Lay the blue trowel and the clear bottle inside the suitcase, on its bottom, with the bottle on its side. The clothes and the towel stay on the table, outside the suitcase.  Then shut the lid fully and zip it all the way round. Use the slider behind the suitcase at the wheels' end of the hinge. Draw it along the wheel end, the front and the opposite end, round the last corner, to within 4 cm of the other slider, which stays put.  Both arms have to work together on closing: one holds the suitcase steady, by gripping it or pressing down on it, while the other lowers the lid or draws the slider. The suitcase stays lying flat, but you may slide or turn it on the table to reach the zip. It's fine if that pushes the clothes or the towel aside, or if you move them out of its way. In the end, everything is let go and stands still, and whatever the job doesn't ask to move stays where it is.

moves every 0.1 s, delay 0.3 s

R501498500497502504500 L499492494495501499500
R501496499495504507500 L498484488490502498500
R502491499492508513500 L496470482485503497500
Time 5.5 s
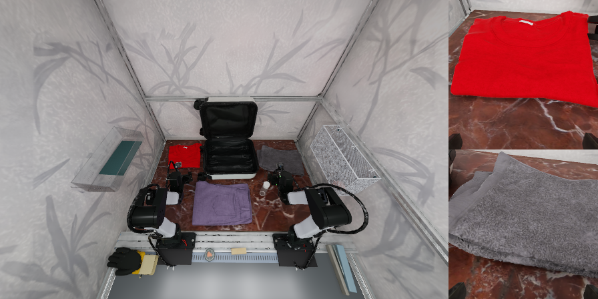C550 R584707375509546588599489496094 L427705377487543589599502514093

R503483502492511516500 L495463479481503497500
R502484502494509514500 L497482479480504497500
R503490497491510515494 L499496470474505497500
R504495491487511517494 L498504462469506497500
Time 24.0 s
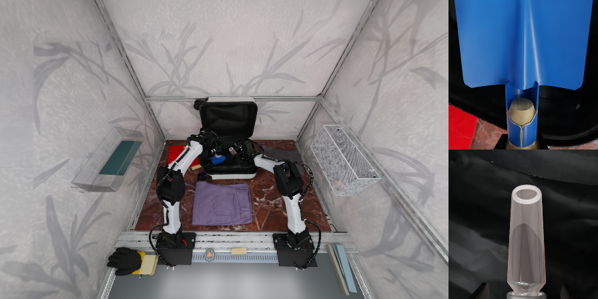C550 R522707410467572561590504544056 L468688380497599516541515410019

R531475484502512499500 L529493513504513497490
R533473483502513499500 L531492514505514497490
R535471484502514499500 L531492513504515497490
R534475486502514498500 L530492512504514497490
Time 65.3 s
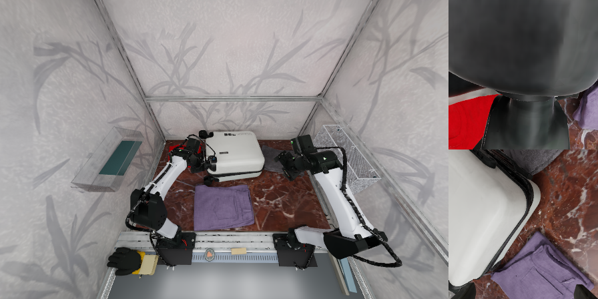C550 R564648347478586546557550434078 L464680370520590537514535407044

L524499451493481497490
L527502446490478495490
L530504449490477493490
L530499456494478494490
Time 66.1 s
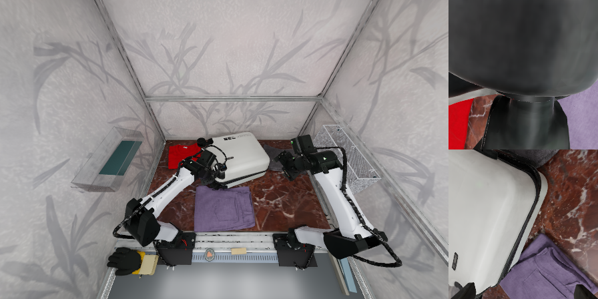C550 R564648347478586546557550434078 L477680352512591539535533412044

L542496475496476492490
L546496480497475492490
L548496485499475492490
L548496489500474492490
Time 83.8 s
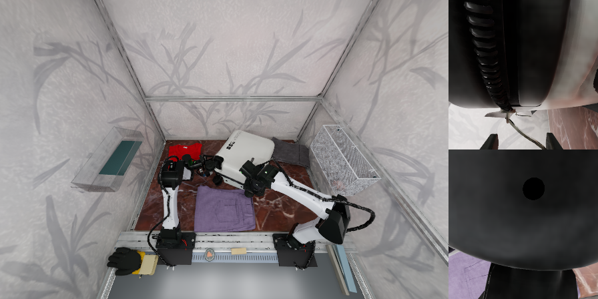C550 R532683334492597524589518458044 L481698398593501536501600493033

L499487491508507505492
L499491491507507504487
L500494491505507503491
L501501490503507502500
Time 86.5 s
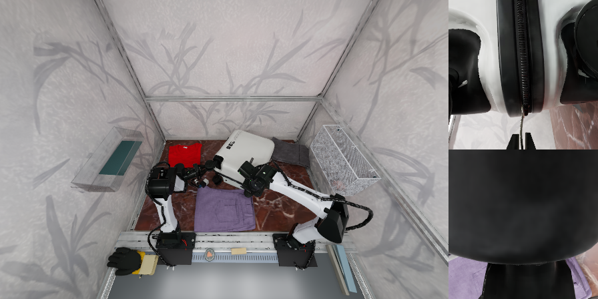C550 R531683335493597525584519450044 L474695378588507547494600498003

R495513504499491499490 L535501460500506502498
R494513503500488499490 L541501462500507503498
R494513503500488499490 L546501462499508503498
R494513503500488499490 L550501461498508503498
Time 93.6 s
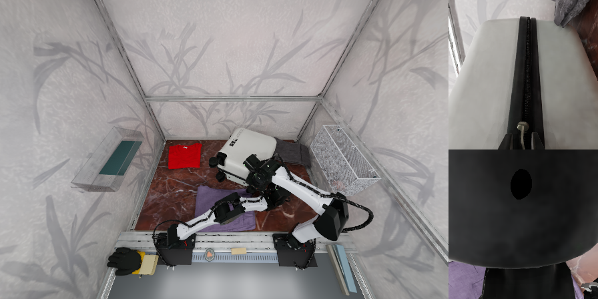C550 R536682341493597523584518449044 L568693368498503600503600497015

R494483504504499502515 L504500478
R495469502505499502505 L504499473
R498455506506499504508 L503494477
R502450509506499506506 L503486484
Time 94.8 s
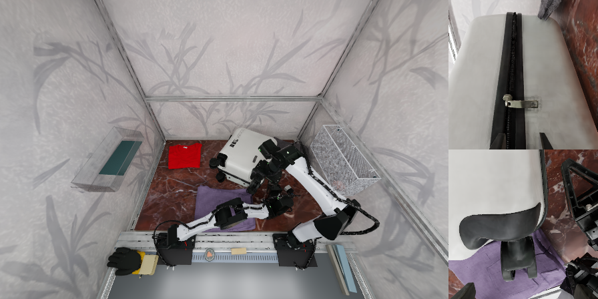C550 R548663343487597520578523441078 L568699358497504600498600496024

R520474527515497510500 L504463487497503490500
R519476525517497509505 L501465484495503489512
R523478526519499510505 L499466483493503488512
R531478527521502510500 L496463481491504486506
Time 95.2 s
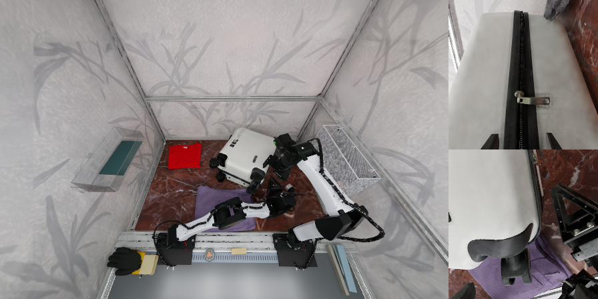C550 R558659347479595522572531438078 L568694357497506600505600494035

R524482524519500507500 L498463484493504487500
R523487522519501506500 L495463484492503486510
R526492521520502507500 L492467485490503485510
R533494520520505507500 L490470485489503485505
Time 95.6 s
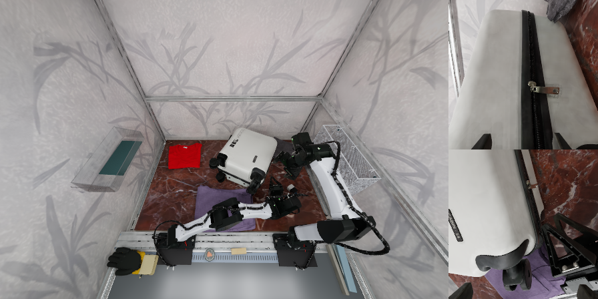C550 R568656350473591531564542435083 L567689352499512599514598488046

R531492520521505505500 L485468484486502483509
R524490521521503503500 L481467483483501480509
R513489521519499500500 L479469483481499479514
R506487521516497498500 L476472483480497479509
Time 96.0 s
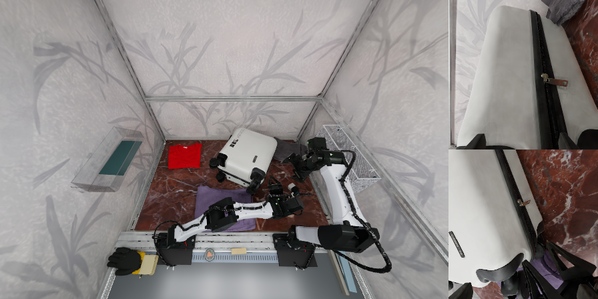C550 R579658349469586540552550431083 L564682348501520598527594481057

R502486520515495497500 L476478484479496480513
R502487519514496497500 L474484485478495481508
R502488518513496496500 L475487486477494483507
R503488517513496496500 L476487486476493483500
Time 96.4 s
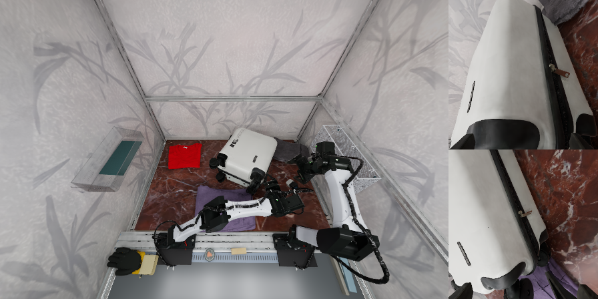C550 R583658350468583546547556432083 L559675344504534594546583468075

R503488517512497496500 L476486489476491483500
R503488517512497496500 L473488491476490484500
R503488517512497496500 L472488491476489485500
R503488517512497496500 L473488489476489486500
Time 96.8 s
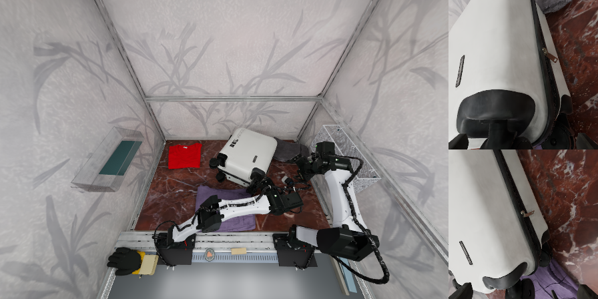C550 R583658350467582547547557433083 L554674340506551586562565456083

R503488517512497496500 L474487488476489487500
R503489515511497496500 L474487487475489488500
R503490513510498497500 L472487486475488489500
R502493510507498498500 L471487485475487490500
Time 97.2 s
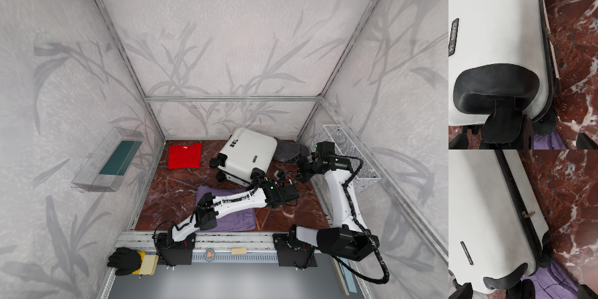C550 R583658351467581548548558434083 L548673339505567574576545453083

R501495508505499499500 L475499491477489494500
R501496507504499499500 L479511497479492497500
R502496507504499499500 L485523504482496501500
R502496507504499499500 L490527506486498503500
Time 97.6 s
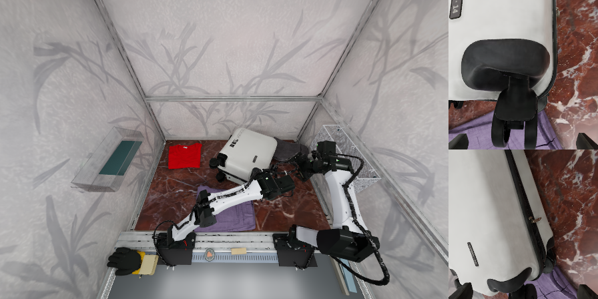C550 R583656353468579552550561438083 L542671338505581559587526457083

R502496507504500499500 L495528505488501504500
R502496507504500499500 L498525501491502504500
R502496507504500499500 L499525501492503505500
R502496507504500499500 L499522502493503504500
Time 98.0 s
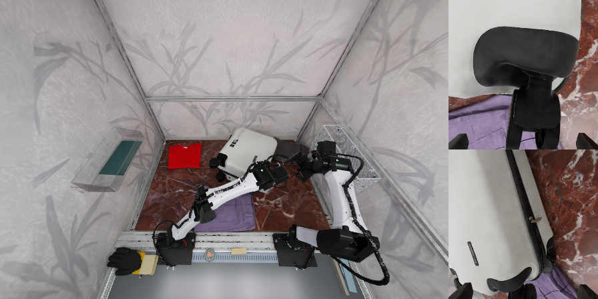C550 R583656353468579552550561439083 L538674341503588548591517462083

R502496507504500499500 L499519503494503504500
R502496507504500499500 L499519502495503503500
R502497506503500499500 L498519500495504503500
R501498504 L499518499495504503500
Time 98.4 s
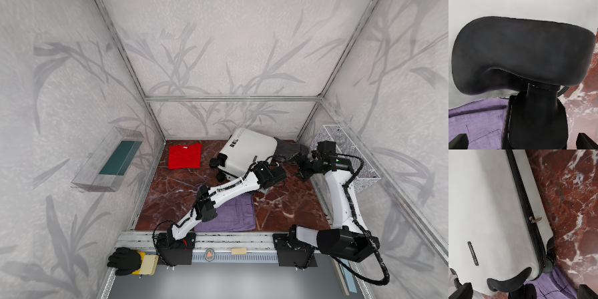C550 R583656353468579552551561439083 L538679341501590544591517462083

R501499502 L499509499496504502478
L500502500497504501478
L498500500497504502466
L498498499497504502477
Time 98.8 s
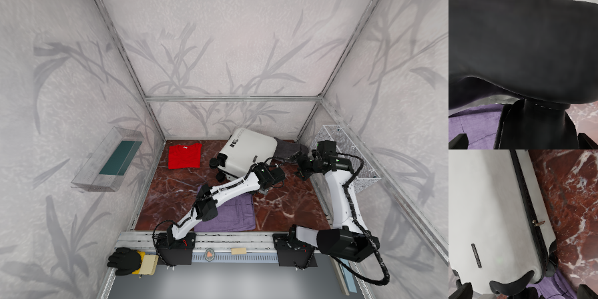C550 R583655354468578554551562440083 L538684342499591542591518463078

L498497499497504502460
L496496500498504503460
L496496499498504503460
L496497499498504502460
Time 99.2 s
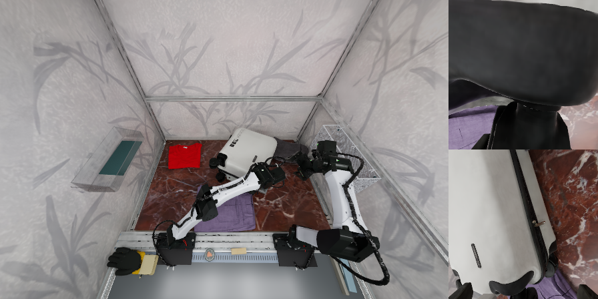C550 R583655354468578554551562440083 L539684342501591542591517462046

L496497499498504502490
L496497499498504502490
L496497499498504502490
L496497499498504502490
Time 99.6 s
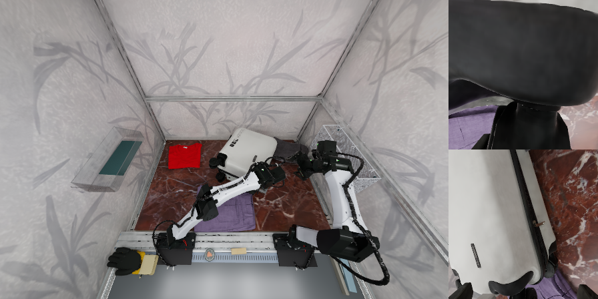C550 R583655354468578554551562441083 L539684342500591542591517462046

L496497499498504502490
L496497499498504502490
L496497499498504502490
L496497499498503502490
L496497499499503502490
L497497499500502502490
L497498499500502503490
L497498499
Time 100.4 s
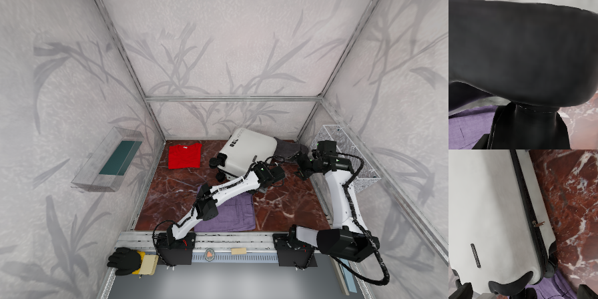C550 R583655354468578554551562441083 L539683342501592540590516461046

L498499499
L499501498
L499501498
L499501498
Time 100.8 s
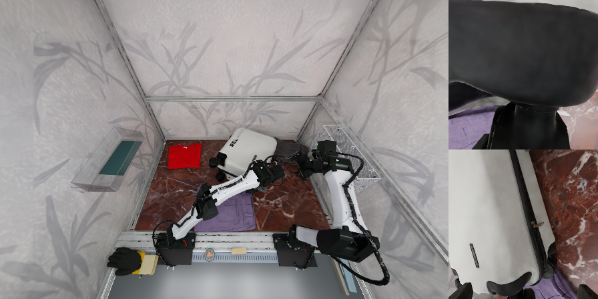C550 R583655354468578554551562441083 L538683342501592539590516460045

L499501498
L499501498
L499501498
L499501498
L499501498
L499501498
L499501498
L491501494501504502490
L482500490500507502490
L469498488500512502490
L459493488500515502490
L454494490499516503490
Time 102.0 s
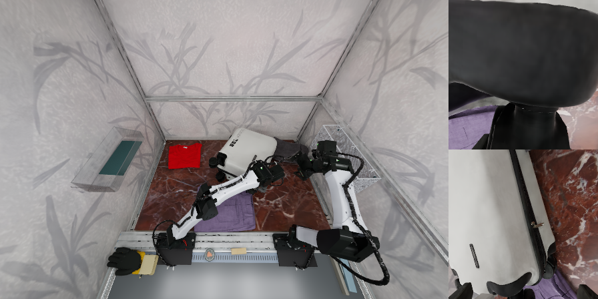C550 R583655354469578554551562440083 L538683342502592539589516458045

L453496494499515503490
L453499498499514502490
L452500501499514502490
L451500504499515502490
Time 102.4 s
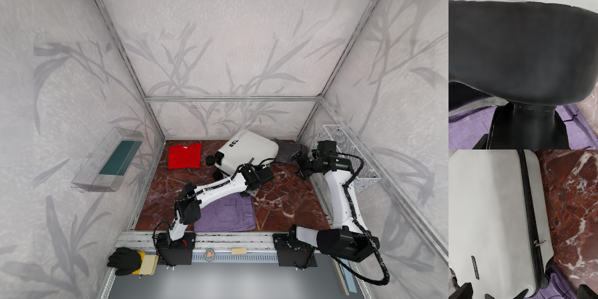C550 R583655354469578554551562440083 L527682338506592538581518444045

L451501505499515502490
R487500497503501500500 L451502506499515503490
R475501494505503500500 L451503507499515503490
R463504490507505501500 L455503508499514503490
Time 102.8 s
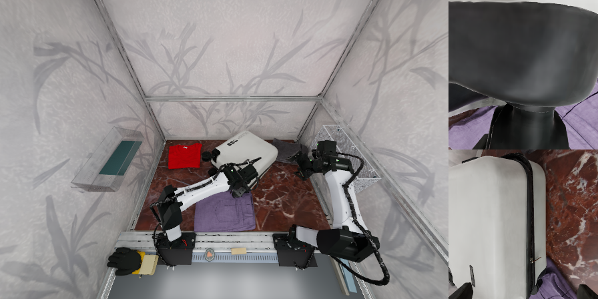C550 R583655354469578554551562440083 L513681339512593536570518431045

R458503489509507502500 L459503510500513503490
R465503494509510503500 L466503509500511503490
R468506500509512505500 L468503510501510502490
R468508504510514506500 L468503511501511502490
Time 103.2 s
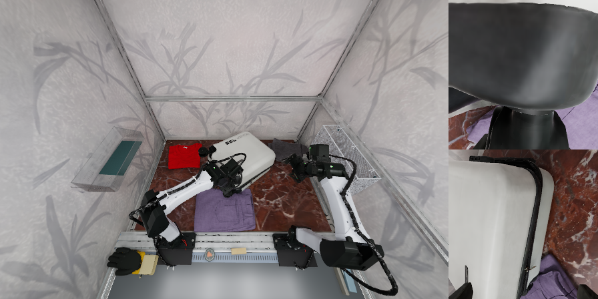C550 R575657351469576557553564444083 L498681341515594532557518420045

R470508505510513506500 L470503510501510501490
R469507506512514507500 L470503513501510502490
R470505508514515508500 L471503515502510501490
R471505507513514509500 L472503516502510501490
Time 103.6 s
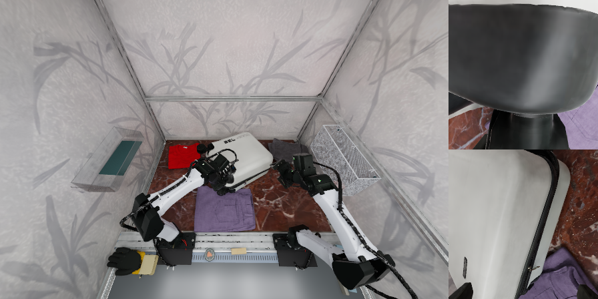C550 R561661348469571563550568447083 L489681344517594529547518413044

R471504507514515509500 L472502517502511502490
R469502508515515510500 L472502519502511502490
R470502506514514510500 L474502519502510502490
R470504505514515510500 L474502522502510502490
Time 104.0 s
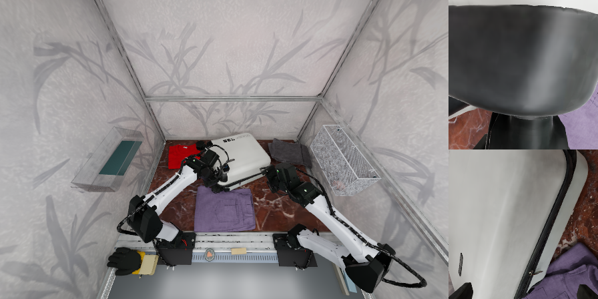C550 R549667347470565570545574451083 L480681348520595526536517408044

R469504504514515510500 L475502525502511502490
R471504502514514509500 L477502526503510502490
R471503500515514510500 L478502528503511502490
R471502497516514510500 L478502530504511502490
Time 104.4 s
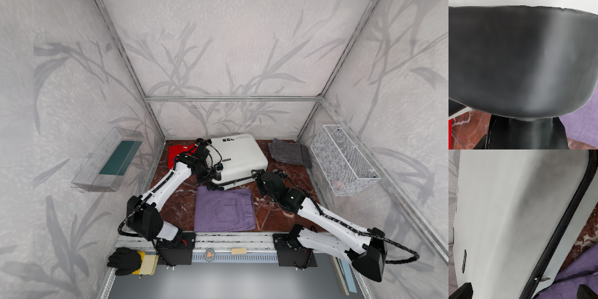C550 R537671346472555578539581457083 L472681353521595523525517405044

R473502496515513510500 L479502531504511501490
R473503495515514510500 L480502533505511501490
R473503495516515510500 L480501536505512501490
R474503493515514510500 L482500536506511501490
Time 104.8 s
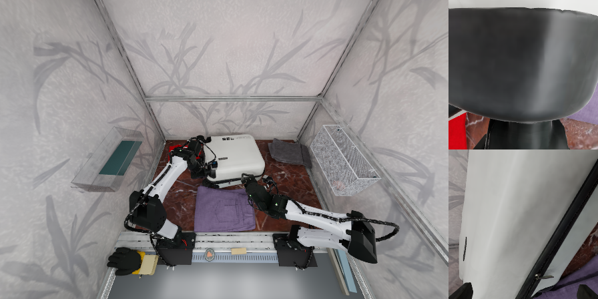C550 R524675344474545586534587464083 L465681358523596519514516402044

R474505495515514510500 L483500538506512501490
R473503497515515512500 L483500539507512501490
R472501497514514512500 L484500538507511501490
R470502500513514513500 L485501540507512501490
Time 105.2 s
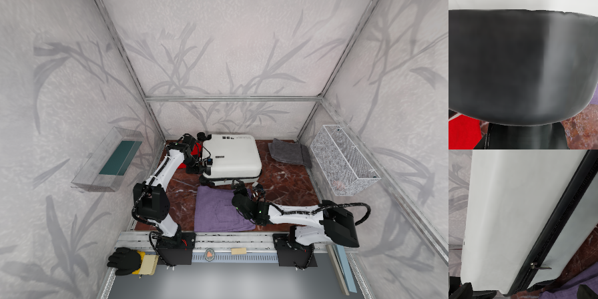C550 R513680341479533592529592473083 L459681365524596515503515401044

R471504504512514514500 L485502541507512501490
R475507505510513513500 L487502540507512501490
R479510507509512512500 L490503534507509500490
R484508508507511511500 L493502528507507500490
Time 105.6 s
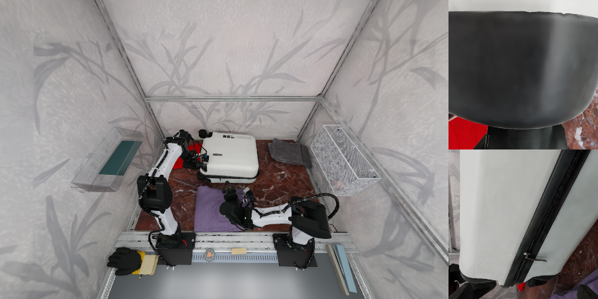C550 R502686341486521597521596482083 L454682373524596512491515401044

R486508509506510510500 L496502523506505500490
R490507508505508508500 L497501522506504500490
R493507506504507506500 L498501521506504500490
R498506504503506503500 L499502519506503500490
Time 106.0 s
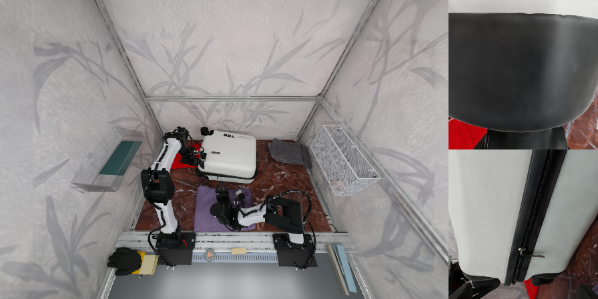C550 R493691345493513599511599487083 L451682380525596511483516403044

R500505505502506502500 L499502517506502500490
R501505505502505501500 L500502516506502500490
R501507506502505501500 L500502516506502500490
R501509506501505500500 L500502516506502500490
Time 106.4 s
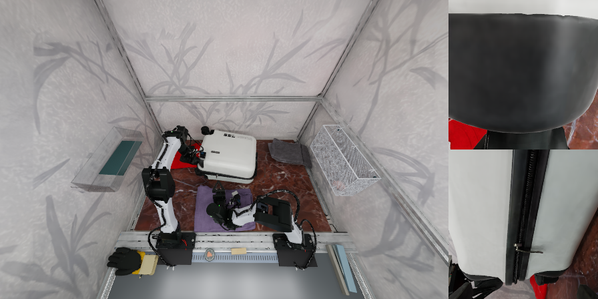C550 R489693346496510599504599490083 L450682381525596510481516403044

R500510505501505499500 L500502516506502500490
R500508505501505499500 L500502516506502500490
R502508503501504499500 L500502515506501500490
R504507502501503498500 L501502514506501500490
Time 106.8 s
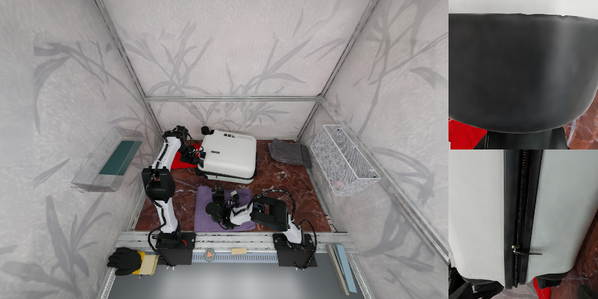C550 R488694348498508600501600492083 L450682382525596510480516403044

R505505501500503498500 L501502514506501500490
R505505500500503497500 L501502514506501500490
R505505500500503497500 L501502514506501500490
R505505500500503497500 L501502514506501500490
